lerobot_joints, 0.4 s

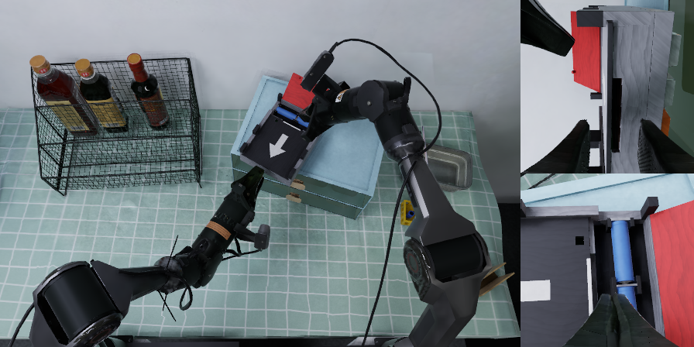R joints 13 109 -107 22 61 -48, 459 -103 250, 39 43 -82, 82 -57 9, 0. L joints -52 101 -36 -22 -59 98, 339 -3 200, 86 -51 -4, -3 2 -100, 25. Camera -1 1 937, 43 -1 -90, 0 -100 1
{"right_j1.pos": 12.9, "right_j2.pos": 108.9, "right_j3.pos": -106.8, "right_j4.pos": 21.5, "right_j5.pos": 61.1, "right_j6.pos": -48.3, "right_grip.pos": 0, "left_j1.pos": -51.6, "left_j2.pos": 101.0, "left_j3.pos": -36.3, "left_j4.pos": -22.1, "left_j5.pos": -59.4, "left_j6.pos": 97.8, "left_grip.pos": 25}

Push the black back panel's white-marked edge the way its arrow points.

{"right_j1.pos": 11.9, "right_j2.pos": 110.9, "right_j3.pos": -109.6, "right_j4.pos": 21.9, "right_j5.pos": 62.5, "right_j6.pos": -48.6, "right_grip.pos": 0, "left_j1.pos": -50.8, "left_j2.pos": 102.4, "left_j3.pos": -38.9, "left_j4.pos": -21.3, "left_j5.pos": -58.3, "left_j6.pos": 97.7, "left_grip.pos": 24}
